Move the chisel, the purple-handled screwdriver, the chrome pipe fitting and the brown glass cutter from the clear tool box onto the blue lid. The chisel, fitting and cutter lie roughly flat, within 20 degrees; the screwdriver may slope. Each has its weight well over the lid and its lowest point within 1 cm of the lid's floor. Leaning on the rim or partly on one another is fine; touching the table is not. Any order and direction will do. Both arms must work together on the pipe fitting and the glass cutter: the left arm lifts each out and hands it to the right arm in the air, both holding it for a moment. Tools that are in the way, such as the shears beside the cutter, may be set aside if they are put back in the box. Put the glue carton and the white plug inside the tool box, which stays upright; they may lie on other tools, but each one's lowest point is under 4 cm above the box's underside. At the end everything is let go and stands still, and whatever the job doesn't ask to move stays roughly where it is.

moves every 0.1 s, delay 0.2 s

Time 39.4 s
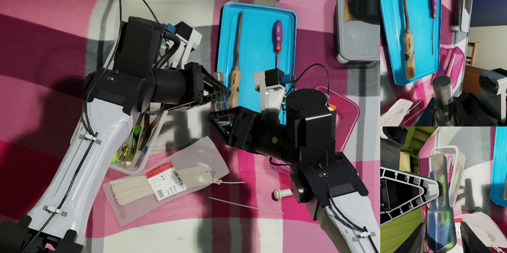C581 R511679280426555538558581495048 L514678293581558506558418500024

hold
hold
hold
hold
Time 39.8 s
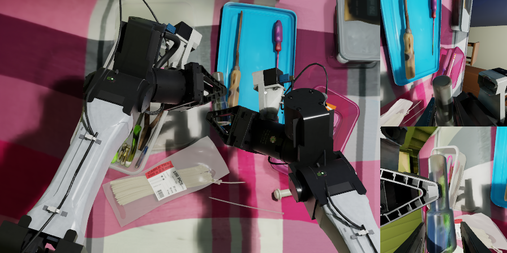C581 R511679280426556538559581495048 L514678293581558506558418500024

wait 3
R500499500500500500467
R500499500500500500467
R500499501500500500484
R500499501500500500484
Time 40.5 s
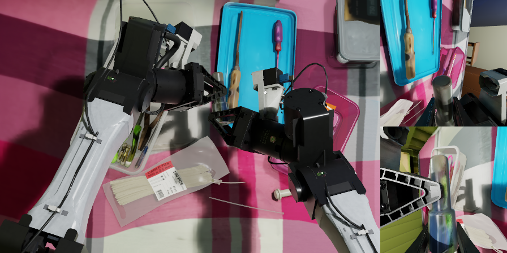C581 R511679280426555538558581496032 L514678293581558506558418500024

R500499500500500500484
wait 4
L500500500500500500514
L500500500500500500508
L488490503500500500505
R500498501 L477479505
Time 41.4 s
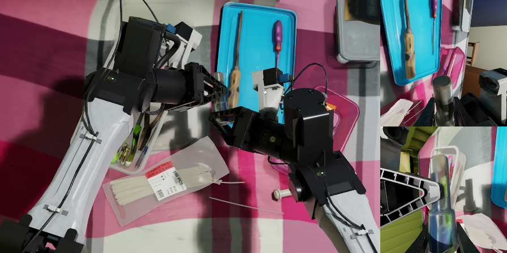C581 R511679280426556538559581495032 L514678293581558506558418500030

R508500514500499498490 L463472506504501503500
R515503527500499496490 L451472507507502505500
R524506540502499488490 L444488501509506516500
R529508545502498481490 L440502498513510525500
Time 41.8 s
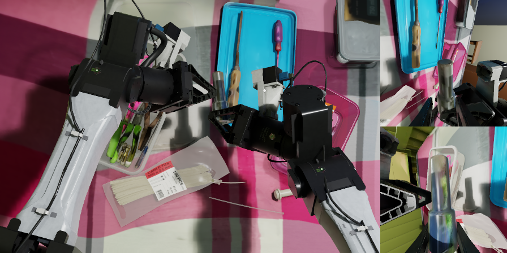C581 R511680282427558537560580492032 L507674290579561501561421507032

R530507548504497473490 L438516500515513535500
R532507550505497468490 L435525502515515541500
R533508548505497465490 L432527504515515545500
R534510547504497464490 L428528503514514547500
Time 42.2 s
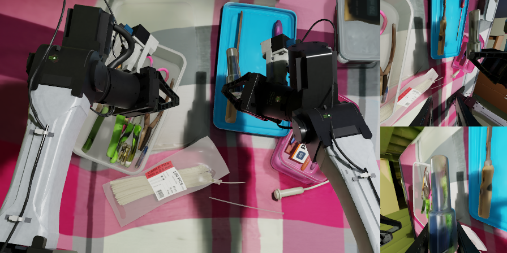C581 R519683295440573532574566487032 L490674287563578497578437498032

R534511544502498465490 L424535503514512546500
R533511542501499467490 L421541499512511545500
R530511538501499470490 L435536500509507533500
R527510535501498473490 L450526503506504523500
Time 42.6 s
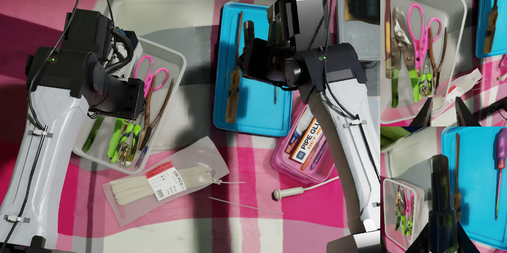C581 R528685309467590529592537487032 L472686288526597502594475479032

R525519529500499474490 L468510504505502513500
R522528525499499475490 L479501501503501508500
R516537514499499481490 L486498499502500506500
R511540507499499487490 L488497499502499504500
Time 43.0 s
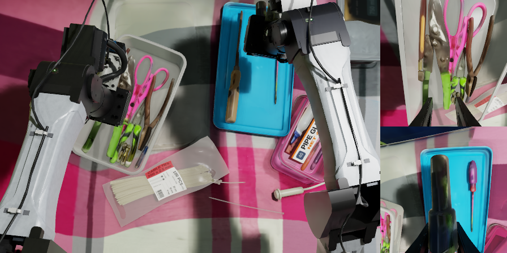C581 R535689320491596527598513488032 L461695289507600506596495472032

R509540501499499492490 L489497499502499504500
R508545495497499494490 L490497499502499503500
R506540492497499496490 L492496499502499503500
R505530492497499497490 L495495500502499502500
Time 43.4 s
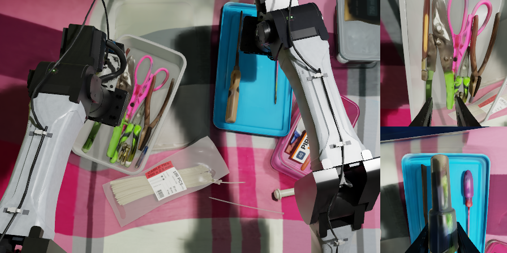C581 R537701324501596528599502488032 L459696289505600506596497472032

R505521493498499497490 L498494500
R504518496499499497490 L499496500
R504514494499499497490
R504510494498499497490
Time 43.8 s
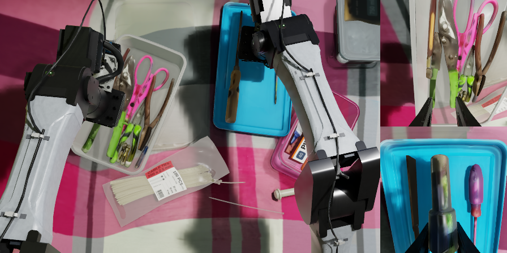C581 R537710324502596527599501488032 L458695289502600508596500472032

R504508494498499497490
R504506495499499498490
R504506495499499498490
R504506494498499498490
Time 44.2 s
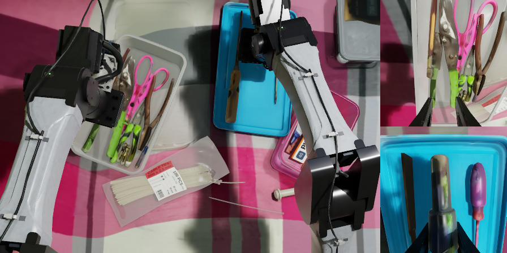C581 R537712324502596527599501487032 L458695289502600508596500472032

R503503495
R503502495
R503502495
R502502495
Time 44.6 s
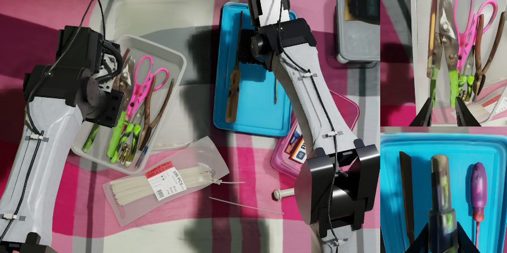C581 R538712323503596527599500488032 L458695289502600508596500472032

R502502496
R501502497
R501502498
R501502499
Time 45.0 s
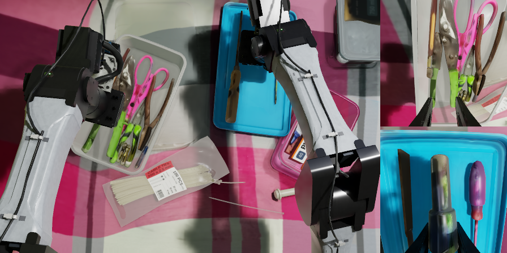C581 R538712323504596527599499489032 L458695289502600508596500472032

hold
R500502499
R499502499
R500502499
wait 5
R499501499500499500514 L506512496500496500500
R499501499500499500512 L512524492500492500500
R498486506500500500508 L513532490499492500500
R496467518503500501500 L514532492499493500500
R494448525507500504500 L510526497500496500500
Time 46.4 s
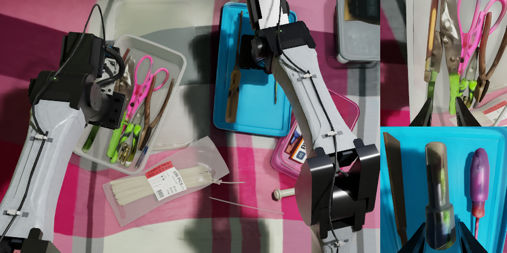C581 R539714320505597522599498489043 L458700288502600509597500477032

R493438524509499508500 L507524499
R492425503509499514488 L505522500
R492416485509499519489 L505524499497500501500
R493428467508499523494 L505521497496500502500
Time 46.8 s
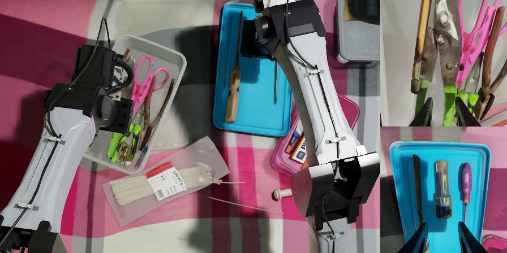C581 R537699322503597522599500489040 L460707288503599512598500482032

R491435460511499526500 L505517495496501502500
R487447455511498529500 L504516495495501502500
R485457452508498532500 L503513496496501501500
R482461448507498536500 L503512497496501501500
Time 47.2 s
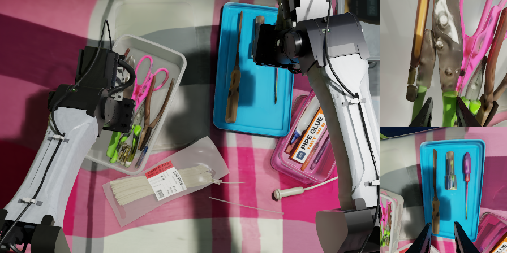C581 R537682311483595528597520490032 L461710288503599512598500482032

R480458445508499540500 L503511497497501501500
R479458439507499541500 L503509497497501501500
R477461435506498541500 L502507496497501501500
R472479445505498536500 L501505496497500501477
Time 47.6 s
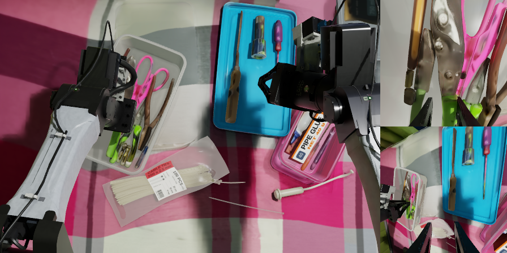C581 R534674293454582534586551492032 L461711288502599511598500482032

R468496456503498531500 L501503498498500501477
R469505476500498521500 L499501499499500501489
R473507490497498513500 L499500499499500500490
R481497500499498508500 L500495500499500500490
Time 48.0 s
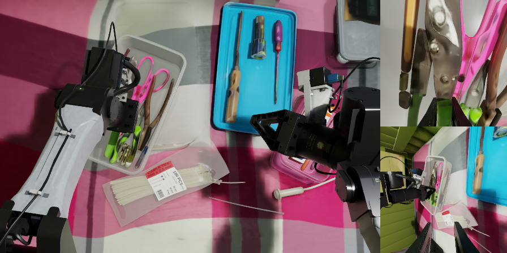C581 R528672276431561540565576496032 L462713288502599510598500481019

R489494502500499505500 L502489501
R494494502500500504500 L506487499500503500490
R494494502501499503500 L510485499502507500490
R495494503502499503500 L512486501503510499490
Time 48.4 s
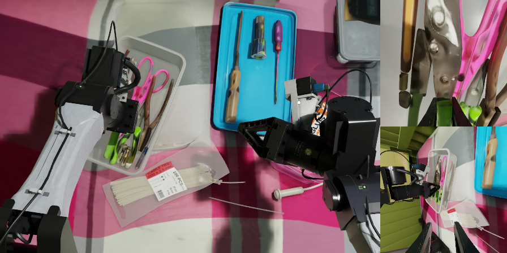C581 R523674274428557538560580494032 L462712287501600508598500481019

R495493503502499502500 L513487500503512499490
R496495502 L510487502504510498490
R497496501 L509487503504508498490
R498496502 L507487503504506497490
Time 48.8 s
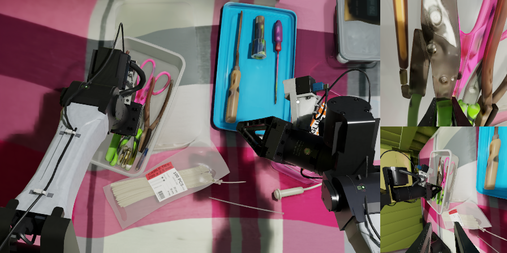C581 R522674275427556538559580495032 L463712286500600506597502476019

R499496502 L507487504504505497490
R500497502 L507487504504505497490
R500497502 L507487504504505497490
R500497502 L507487504504505497490
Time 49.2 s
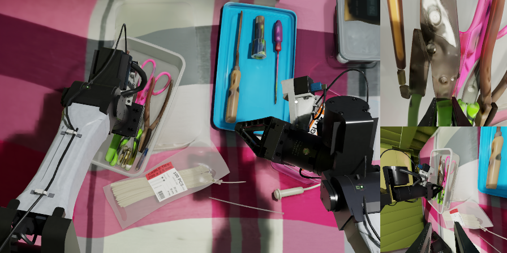C581 R522673275426556538559581495032 L463712285499600506597502474019

R500497502 L507487504504503497490
R500497502 L504488506505501498490
R500497502 L501489506504499499490
R500497502 L499493505503498499490
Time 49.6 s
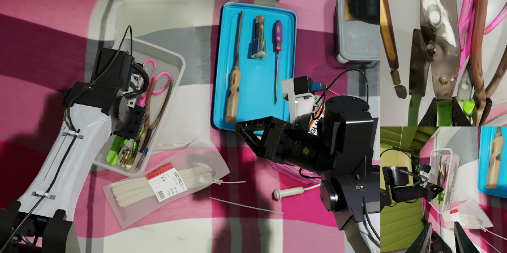C581 R522673275426556538558581495032 L465712285501600505595501469019

R500497501 L499496504
L499498504
L498498504
L498498504
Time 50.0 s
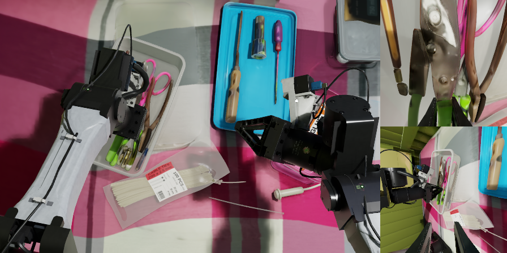C581 R522673275426556538558581495032 L466709285502600507595500469019

L499498503
L500498503
L500498503
L499499502
L499499502
L500499502
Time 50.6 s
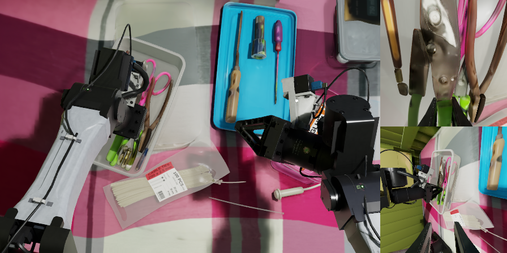C581 R522673275426555538558581495032 L466709285502600507595500469019

hold
hold
hold
hold
hold
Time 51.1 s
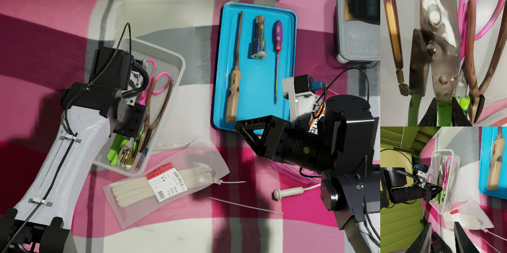C581 R522673275426555538558581495032 L466709286502600508595500470019

L501504499
L502507499
L501510497
L501513494
L500513492497499501490
L499514489496500501490
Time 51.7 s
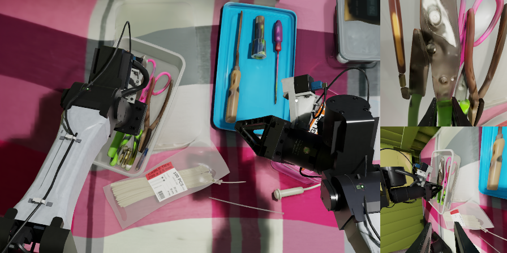C581 R522673275426555538558581495032 L466709287503599511595500470019

L499514488495500502514
L499514487495500502512
L500501492495500502508
L501488497495501502500
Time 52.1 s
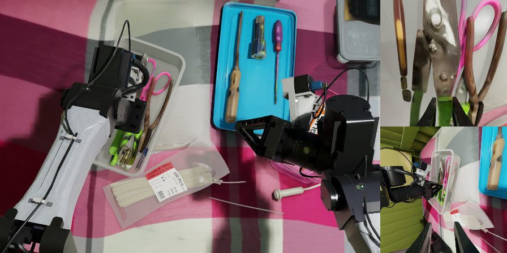C581 R522673275426555538558581495032 L466709289503599513596501471026

L491478497496502503500
L480475499498503505500
L461488490497505510470
L444498487498506514470
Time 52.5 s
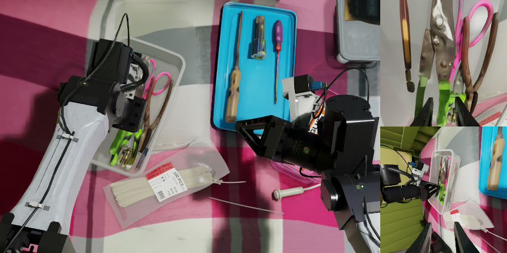C581 R522673275426555538558581495032 L466704288503599510596500471030

L446512487497506514491
L455526484495507512500
L472535485493506508500
L482536484492505506500
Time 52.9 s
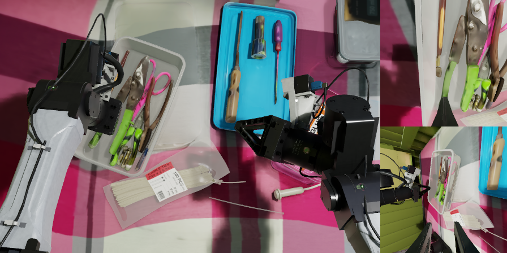C581 R522673275426555538558581495032 L454699287495599512595509470000

L489529486493503504500
L492524486492503503500
L494526486492502503500
L494531486492501502500
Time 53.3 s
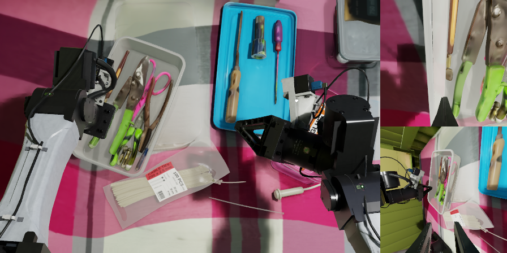C581 R522673275426556538558581495032 L449704286490599513593514466000

L495534485491501502500
L496536484490501502500
L496537484490501502500
L497537483490501503500
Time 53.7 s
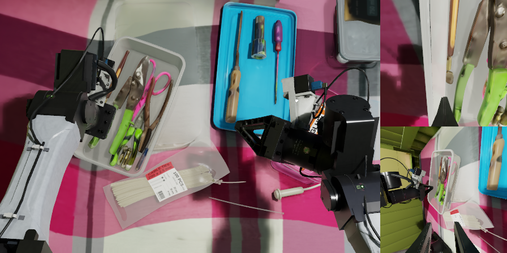C581 R522673275426555538558581495032 L448706287490598515593514466000

L496533482490501503500
L495529482490501503500
L494527483490501503500
L494526484491501503500
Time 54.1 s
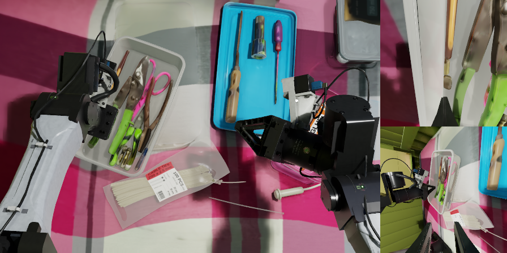C581 R522673275426555538558581495032 L449709287491598515593514466000

L495526484491500503500
L495526483490501503500
L495521486492501503500
L496511492495501502500
L498505495
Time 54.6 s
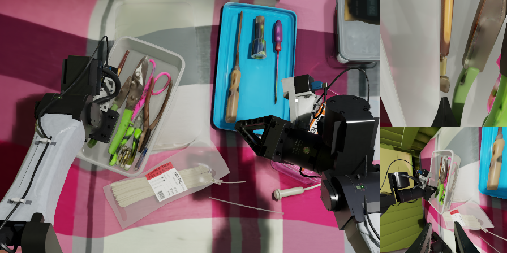C581 R522673275426555538558581495032 L448713285490599511593513465000

L498505495
L498505496
L498505496
L498505496
L498505496
L498504496
L498504496
L498504496
L498504497
L498504497
L498504497
L498504497
L498504497
L498504497
L499502501
L500499505
L501499508
L502499510
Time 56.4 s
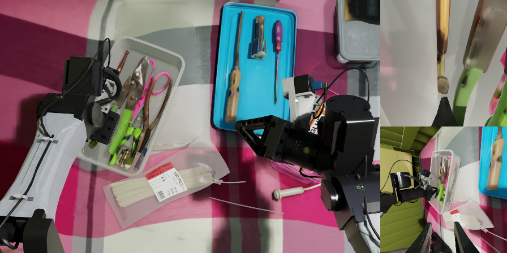C581 R522673275426555538558581495032 L448715284489599508592514464000

L503499512
L504499514
L505499517
L506499519503499499500
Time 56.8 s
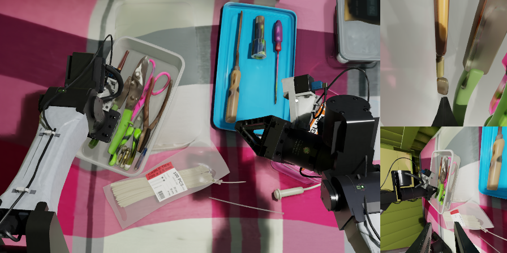C581 R522673275426555538558581495032 L448715284487599505592513463000

L506499521504498498500
L507499523505498498500
L507499521505498497500
L507500519505498497500
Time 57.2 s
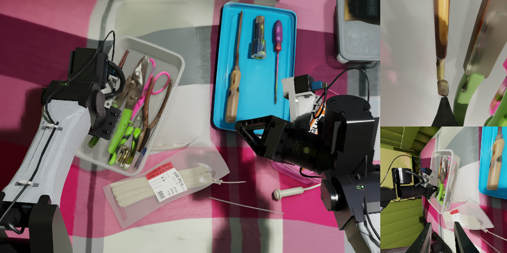C581 R522673275426555538558581495032 L448715285485599503591515462000

L507500516505498496500
L507500515505498496500
L507500515505498496500
L507500515504498496500
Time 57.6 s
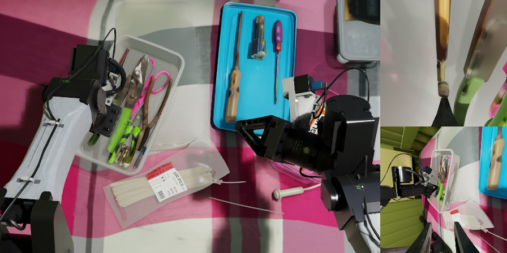C581 R522673275426555538558581495032 L448715287485599503591515462000

L507500515505498496500
L507500515505498496500
L507500515505498496500
L507500515505498496500
L507500515505498496500
L507500515504498496500
L507500515505498496500
L507499518505498496500
L506499520505498496500
L506499520505498496500
L507500518505498496500
L508500517504498496500
L507499516504498495500
L507499516505498495500
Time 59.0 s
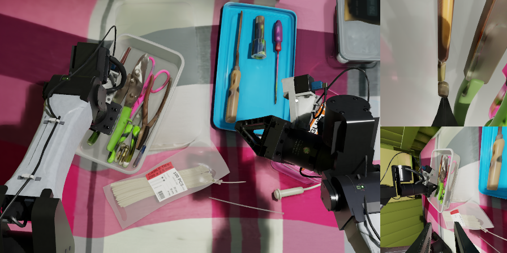C581 R522673275426555538558581495032 L448715288484599503591516462000

L508500515505498495500
L508500515505498495500
L508500515505498495500
L508499515505498495500
L508499515505498495500
L508499515505498495500
L508499515505498495500
L508499515505498495500
L508499515505498495500
L507498512505499495500
L506496509505500495500
L506496509505500495500
L506497509505500495500
L506497509505500495500
L506497509504500495500
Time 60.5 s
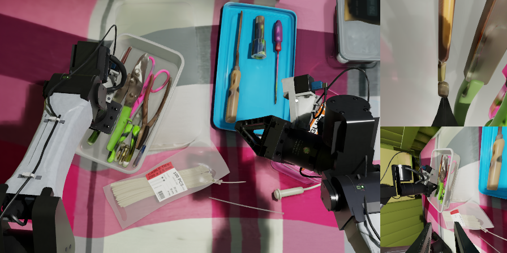C581 R522673275426555538558581495032 L448715288484599503591516461000

L506497509504499495500
L506497509505499495500
L506497509505499495500
L506497509504499495500
L506497509504499495500
L506497509505499495500
L506496509505499495500
L506497509504499495500
L506497509504499495500
L502493504505499495500
L499490499505499495500
L499482502504499495500
L499474504503499495500
L505466514505499496500
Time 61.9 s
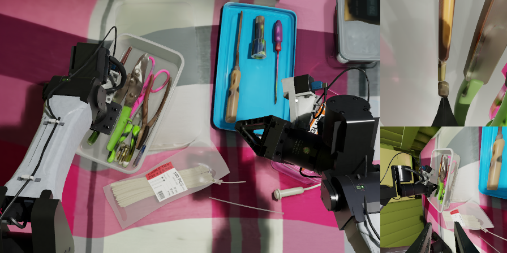C581 R522673275426555538558581495032 L448715288484599505591516461000

L512458530511499496500
L524461546516500495500
L531471552517500496500
L536481556516501495515
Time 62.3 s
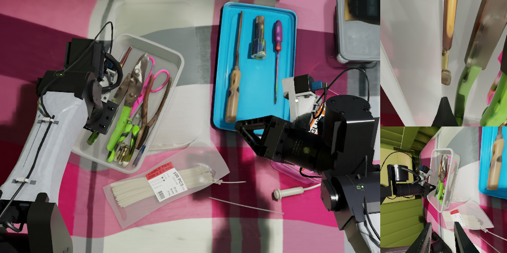C581 R522673275426555538558581495032 L447710289485599503591515461000

L535487561515502494515
L528489559515502493511
L524489555514502492500
L519491543511501493500
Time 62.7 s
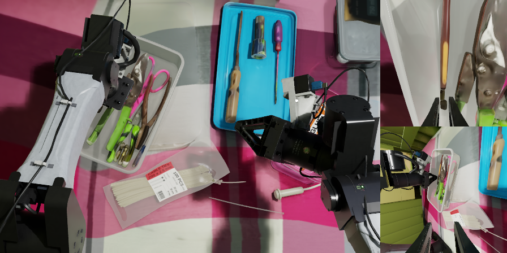C581 R522673275426555538558581495032 L456709303486598513589518459014

L515493536510500494500
L511489527508500494500
L509485521508499495500
L509481518508500495500
